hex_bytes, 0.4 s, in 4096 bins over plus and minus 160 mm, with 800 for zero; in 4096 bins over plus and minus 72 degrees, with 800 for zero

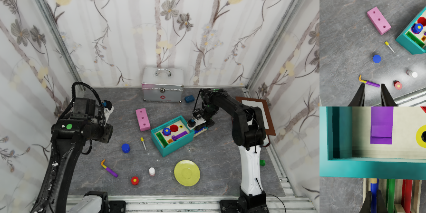R 212 836 519, -31 93 -19, -53 0 85, 9. L -211 618 368, 17 85 49, 95 0 -32, 25. Camera 881, 0 78 63, 100 0 0

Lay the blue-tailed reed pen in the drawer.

7D381D82D7F1868809FFF800800800800800800BD6
